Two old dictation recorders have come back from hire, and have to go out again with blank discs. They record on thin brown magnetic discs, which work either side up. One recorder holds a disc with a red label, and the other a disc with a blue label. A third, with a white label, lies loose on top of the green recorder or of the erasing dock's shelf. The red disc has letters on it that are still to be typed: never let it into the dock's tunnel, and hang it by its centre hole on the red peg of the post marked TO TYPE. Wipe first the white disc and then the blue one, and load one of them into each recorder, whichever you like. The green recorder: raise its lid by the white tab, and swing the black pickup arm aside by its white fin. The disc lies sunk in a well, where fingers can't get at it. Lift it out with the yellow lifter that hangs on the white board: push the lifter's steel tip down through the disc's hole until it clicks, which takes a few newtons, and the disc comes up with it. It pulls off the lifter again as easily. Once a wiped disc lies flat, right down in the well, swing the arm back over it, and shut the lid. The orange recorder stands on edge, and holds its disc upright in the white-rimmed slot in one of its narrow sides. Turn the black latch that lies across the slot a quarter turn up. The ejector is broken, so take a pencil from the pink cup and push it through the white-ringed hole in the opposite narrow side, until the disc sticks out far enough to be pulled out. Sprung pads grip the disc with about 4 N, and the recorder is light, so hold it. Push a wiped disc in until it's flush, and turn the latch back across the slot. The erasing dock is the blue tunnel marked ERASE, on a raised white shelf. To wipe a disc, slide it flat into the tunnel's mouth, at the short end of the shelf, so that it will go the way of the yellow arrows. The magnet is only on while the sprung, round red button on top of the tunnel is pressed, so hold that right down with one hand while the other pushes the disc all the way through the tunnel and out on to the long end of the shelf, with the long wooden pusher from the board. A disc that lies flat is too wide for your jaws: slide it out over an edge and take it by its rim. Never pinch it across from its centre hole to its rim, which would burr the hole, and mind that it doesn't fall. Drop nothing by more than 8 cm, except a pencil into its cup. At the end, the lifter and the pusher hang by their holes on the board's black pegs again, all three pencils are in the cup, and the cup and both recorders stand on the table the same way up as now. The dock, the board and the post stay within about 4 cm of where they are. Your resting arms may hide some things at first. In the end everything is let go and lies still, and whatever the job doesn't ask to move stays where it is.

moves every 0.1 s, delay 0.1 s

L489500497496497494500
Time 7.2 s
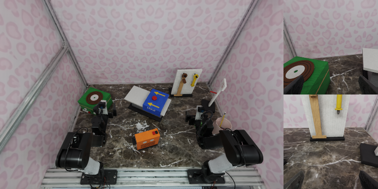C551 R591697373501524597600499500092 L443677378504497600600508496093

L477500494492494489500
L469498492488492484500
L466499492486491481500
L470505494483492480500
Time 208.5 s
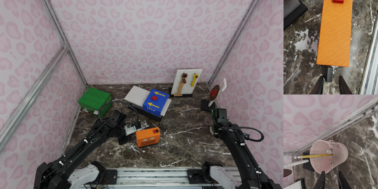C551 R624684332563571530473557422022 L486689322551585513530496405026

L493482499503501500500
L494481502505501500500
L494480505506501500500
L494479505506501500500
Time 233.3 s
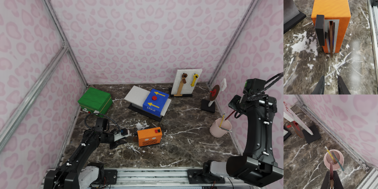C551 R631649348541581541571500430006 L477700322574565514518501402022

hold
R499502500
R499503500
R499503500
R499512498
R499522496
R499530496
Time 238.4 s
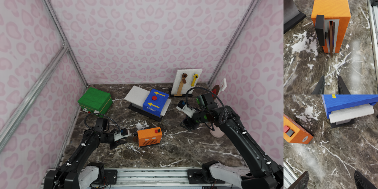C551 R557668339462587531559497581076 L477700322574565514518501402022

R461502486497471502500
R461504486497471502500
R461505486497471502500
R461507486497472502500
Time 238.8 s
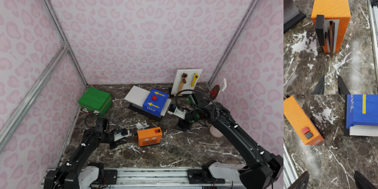C551 R546670336455588518535498594076 L477700322574565514518501402022

R460509487498471503500
R461513488498472503500
R464514490499475503500
R469511491499479503500
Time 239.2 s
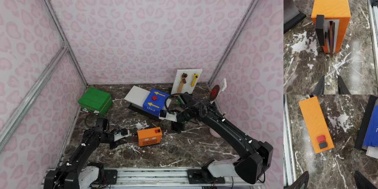C551 R537675334453588506512499599076 L477700322574565514518501402022

R474509492500483504500
R479508493499486503500
R482508493498488503500
R484509492497489502500
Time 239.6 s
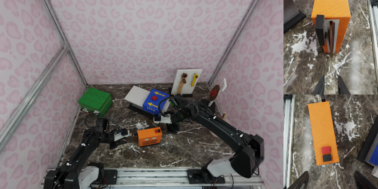C551 R530678333451587501496497600076 L477700322574565514518501402022

R486509491497491502500
R487508491497492501500
R489509490496492501500
R490511490495492500500
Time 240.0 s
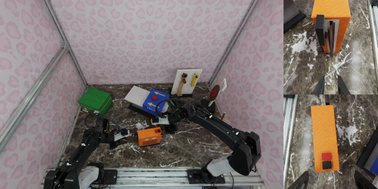C551 R527680333450587498489495599076 L477700322574565514518501402022

R491511490495493500500
R492508490495494500500
R494505490495496501500
R495505491495497501500
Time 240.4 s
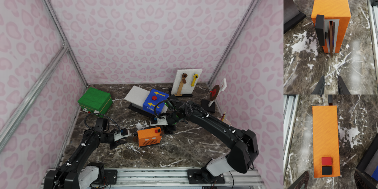C551 R526682333451587497485495599076 L477700322574565514518501402022

R496505491495497501500
R497505490494497500500
R497505490494497500500
R498505490494498499500
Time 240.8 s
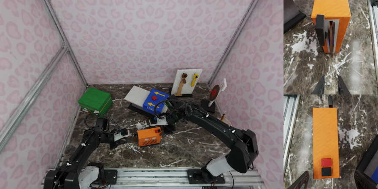C551 R525682333450586495484496599076 L477700322574565514518501402022

R499504492496498499500
R501501495
R501500497
hold
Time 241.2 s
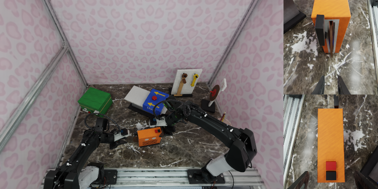C551 R524683331450586492482499598076 L477700322574565514518501402022

hold
hold
hold
R496507501500500500493 L505503501
R492514500500500500493 L510506501
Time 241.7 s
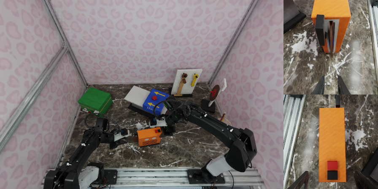C551 R524683330451586491482500598073 L477700322574565514518501402022

R489520500501500500489 L513508502
R487523501501501500493 L514507505
R486522503 L514506508502499499500
R486522504502502501500 L515507510
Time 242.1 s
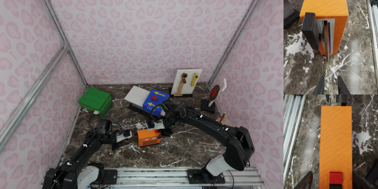C551 R521689328451586489480501598063 L481703321574566513517500401022

R491516505502502501500 L516506509
R495509506502503500500 L517504510
R498503506502503500500 L517501511502498499500
R499502506502503500500 L517500511502498499500
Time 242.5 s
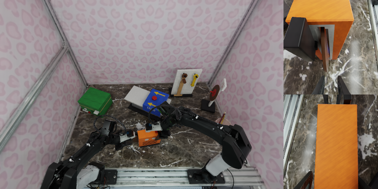C551 R519693328450586489480501598063 L486705321574566512516500401022

R499502505502502500500 L517499510502498499500
R500502505502502499500 L518498510502498499500
R500502504502502499460 L513498509502498499500
R501503503501502499460 L508498509502498499500
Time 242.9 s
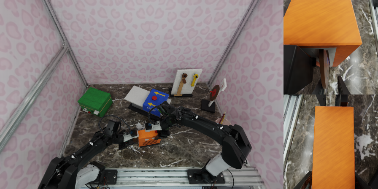C551 R518693329450586491481499598050 L490706322574566512516500401022

R501502501501501499460 L504497508502498499500
R501502501501501499460 L504497507
R501502501501501499460 L504497506
R501502501 L504497505
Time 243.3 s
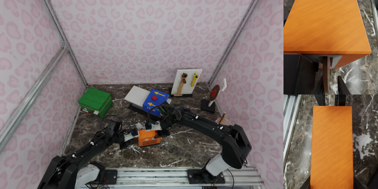C551 R518693329450586491481500598050 L490706323574566513518500402022

R501502501 L503497505
R501502501 L503497504
R501502501 L502497503
R501502501 L501497502501500499478
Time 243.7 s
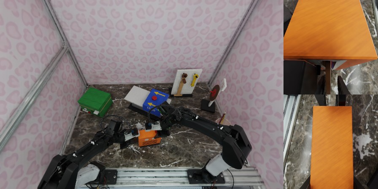C551 R518693329450586491481500598050 L491706324574565514518501402022

R501502501 L501498502501500499478
R501502501 L500498501501500499493
R501502501 L501498500
R501502501 L501498500
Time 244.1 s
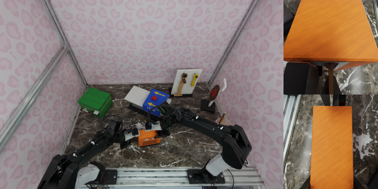C551 R518693329450586491481500598050 L491706324574565514518501402004

R501502501 L501498500
R501502501 L495498500
R501502501 L490498499
R501502501 L486498497
R501502501 L484499496
R502502500 L483499495
R502502500 L482499495
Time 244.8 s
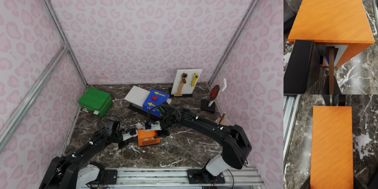C551 R517693330449586492483499598050 L487706324575565514518501402004

R504502500 L481499494
R504502500 L481499493
R504502499 L480499493501501500497
R504502499 L480499492
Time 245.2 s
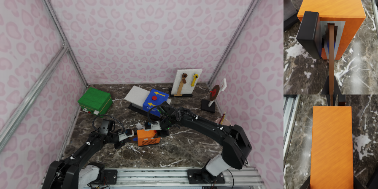C551 R517693330449586492483499599050 L482705323575565515519501402004

R504502499 L480500492
R504502499 L481500493
R503502499 L481500493
R502502499 L481500493
